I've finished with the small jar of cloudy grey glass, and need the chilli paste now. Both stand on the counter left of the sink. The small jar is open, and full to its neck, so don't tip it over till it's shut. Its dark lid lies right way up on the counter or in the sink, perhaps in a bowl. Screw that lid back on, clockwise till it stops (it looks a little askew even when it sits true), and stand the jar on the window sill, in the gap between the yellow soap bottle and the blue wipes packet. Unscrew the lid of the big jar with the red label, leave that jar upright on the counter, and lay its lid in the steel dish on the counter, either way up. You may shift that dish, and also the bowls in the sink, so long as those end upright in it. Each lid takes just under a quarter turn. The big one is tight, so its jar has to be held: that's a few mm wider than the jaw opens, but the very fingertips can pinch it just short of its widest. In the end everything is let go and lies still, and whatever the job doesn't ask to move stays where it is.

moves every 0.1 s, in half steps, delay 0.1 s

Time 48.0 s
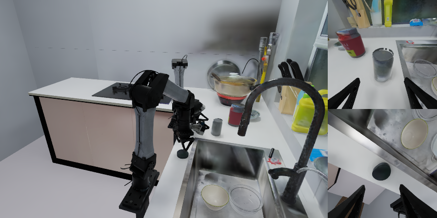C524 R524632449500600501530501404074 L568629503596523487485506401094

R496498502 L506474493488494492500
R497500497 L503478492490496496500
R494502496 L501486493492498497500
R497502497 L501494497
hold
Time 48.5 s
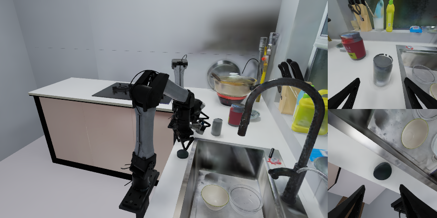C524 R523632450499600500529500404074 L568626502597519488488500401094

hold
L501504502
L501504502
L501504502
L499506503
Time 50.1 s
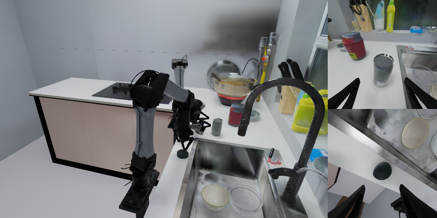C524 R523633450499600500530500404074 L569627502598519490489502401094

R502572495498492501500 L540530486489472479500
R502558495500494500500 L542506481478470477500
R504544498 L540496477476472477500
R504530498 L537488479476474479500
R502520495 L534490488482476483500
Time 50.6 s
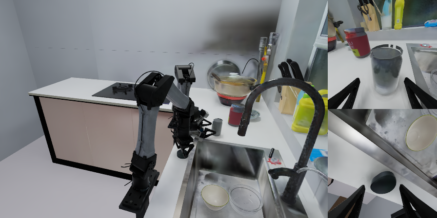C524 R524643450499600499533500405074 L577637502599510508507506400094

R500514494 L527490498488480486500
R498514490 L522490500493484488500
R495514489 L513490501496490491500
R495514487 L508490499497494493500
R495510489 L506490498496496495500
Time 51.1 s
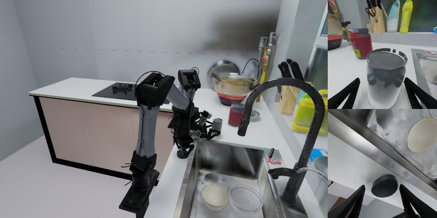C524 R524644451500600500533500406074 L580637502599506515515503401094

R497506493 L504492498496496495500
R499502498500500500460 L503494503498496496460
R499502498500500500460 L502496504498496496460
R499500498500500500460 L502498504499498498460
R500500500500500500460 L501498502499498498460
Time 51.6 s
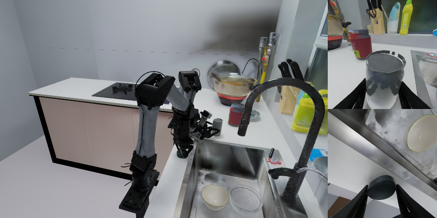C524 R524645450499600499534500406058 L581636501599505516516501401062

R500498500500500500460 L501498502499498498460
L501498502499498498460
R504466498 L498476496
R507432495500498500490 L498456490499502498490
R528416484501490497490 L494452470497506499490
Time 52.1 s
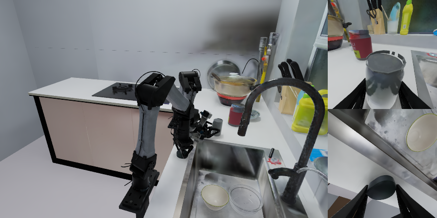C524 R523644449497600498534499406058 L581635501599505516516502401062

R549410476505482496490 L490460450497510499490
R555420465503478497490 L487478441502512499490
R556434458500474500490 L483488427503514501490
R555440456500468500490 L482490425500514500490
R556444458500466500490 L484492424500514500490
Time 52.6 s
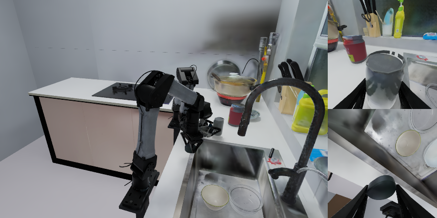C524 R536631442499600500541500409058 L579630491599504510510501401062

R558450457498464501490 L482494425498512501490
R559454459498464501490 L482500425500512500490
R557458460497464503490 L482502425500512500490
R558458457497464503490 L482502425500512500490
R560454456499464503490 L482502425502512499490
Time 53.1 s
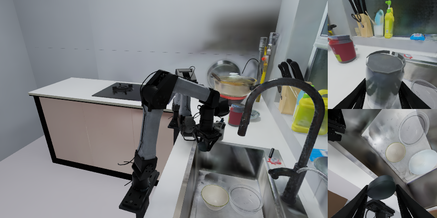C524 R548624434500600501554501416058 L577630478600504504504500400062

R558456457498464501490 L483498421498512501490
R555456456499464503490 L481496417496512502490
R555456456497464503490 L481496415496512502490
R554458458497466503490 L480500420498512501490
R532470472497474503490 L478508418501514502490
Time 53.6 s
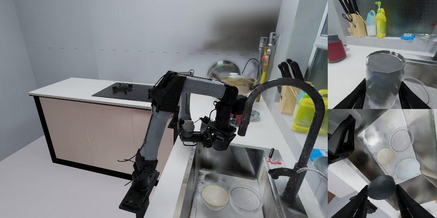C524 R562616426501600501568500427058 L575630465600503500500499400062

R507482486498482505490 L478510420501514502490
R491490495498488505490 L480504420498514501490
R494492500499492503490 L484500440496512502490
R499492503 L484500446496512502490
R500492504 L484496450494510502490
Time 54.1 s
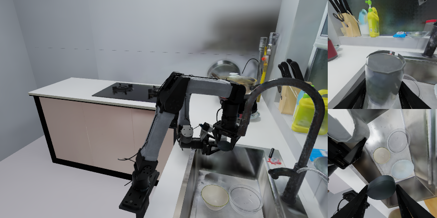C524 R565614422499600500574501433058 L573633454600503496496502400062

R501492502 L484496444493510503490
R501494502 L483498448494512502490
L485502457496510502490
L487506462497510503490
L486500460494510502490
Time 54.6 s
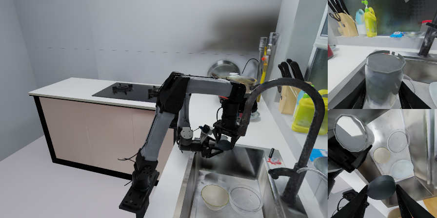C524 R565614422499600500575501433058 L572634449600503495495502400062

L485494457493510503490
L483496459493512503490
L486498465494510502490
L487500473494510502490
L489498474494510502490
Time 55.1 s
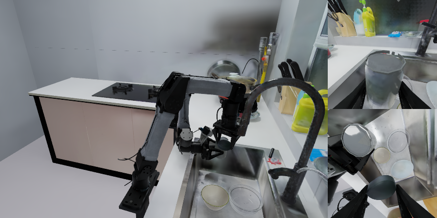C524 R565614422499600500575501433058 L572634446600503494494502400062

L489494474494510502490
L488494475493510503490
L488494477493508503490
L489494479494508502490
L494496485494506502490
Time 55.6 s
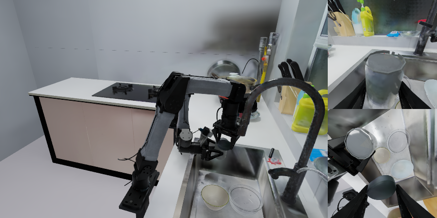C524 R565614422499600500575501434058 L570634444600504491491501400062

L498496494
L501496497
L502496499
L500494500
L501494502
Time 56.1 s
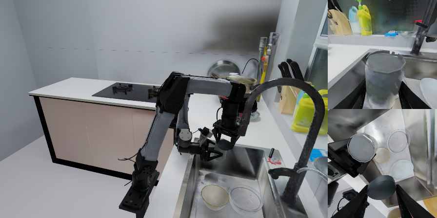C524 R565614422499600500575501434058 L570634443599504489489500401062

L501496502
L500494500
L500494500
L500494500
L500494500
R505502522500516500506 L500494500
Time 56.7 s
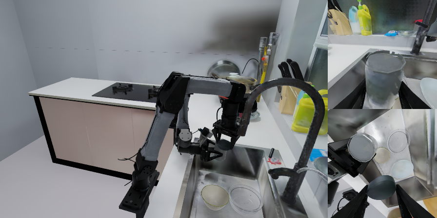C524 R565614422499600500575501434058 L570635443599504489489500401062

R508504542500532500500 L500494500
R511508558500544500500 L500494500
R507512560499552503500 L500494500
R507512553500558504500 L500494500
R507510553500562504500 L500494500
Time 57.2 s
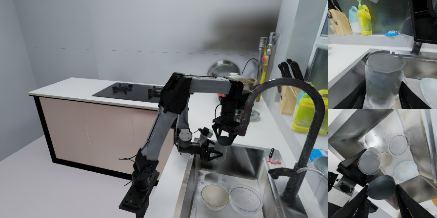C524 R568614433501600500561500420058 L570634443599504489489500401062

R504518548500558504500
R501524540500552504500
R499526529498544505500
R500528515500532504500
R503526507501522502500
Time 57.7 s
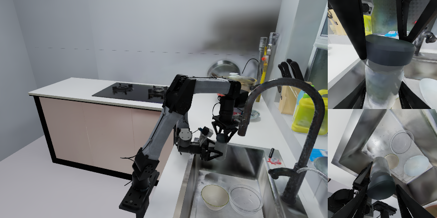C524 R568618442499600499538500407058 L570634443599504489489499401062

R501526502501512502500
R497528499499508503500
R495532498499506503500
R497532497
R497532497
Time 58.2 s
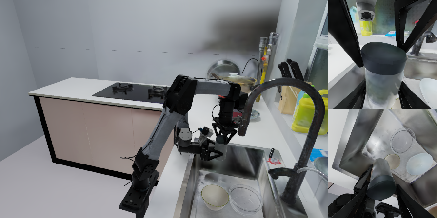C524 R569620442499600500534500406058 L570634443599504489489499401062

R497526497
R497522497
R497520497 L502496499
R495520498 L502496499
R497520497 L502496499
R495520498 L502496499
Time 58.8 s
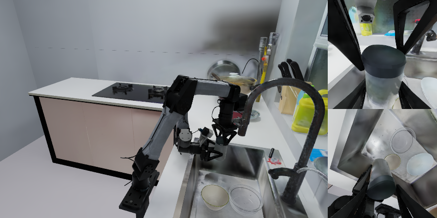C524 R569621442500600499534500406058 L570635443599505489489501401062

R497520499 L500496500
R497520499
R496522500
R497522499
R497522499
